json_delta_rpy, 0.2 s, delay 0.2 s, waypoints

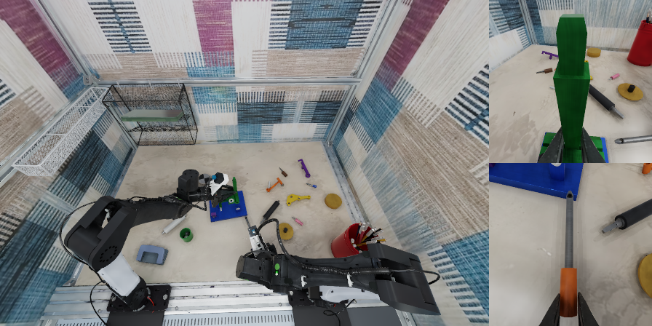R 144 -108 46, 65 15 -75, 32 -94 9, 16. L 340 -16 132, 24 -93 -28, -97 -24 -1, 16. Camera -45 -60 794, 62 -1 -78, -3 -100 -1

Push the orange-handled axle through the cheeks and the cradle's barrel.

{"right": {"position": {"x": -4.0, "y": 34.1, "z": 10.1}, "rotation": {"roll": 6.2, "pitch": -1.9, "yaw": -7.0}, "grip": 0.00}, "left": {"position": {"x": 0.4, "y": -0.2, "z": 0.0}, "rotation": {"roll": 0.3, "pitch": 0.0, "yaw": -0.2}, "grip": 0.00}}
